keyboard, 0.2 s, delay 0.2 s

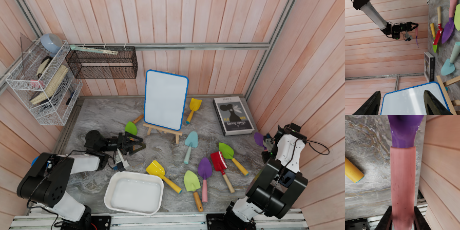R 450 762 327, 19 98 -2, 98 -19 2, 24. L -128 666 386, 100 -5 1, 5 99 12, 59. Camera 876, 0 77 63, 100 0 0

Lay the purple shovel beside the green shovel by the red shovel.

R> d1 f27 x4
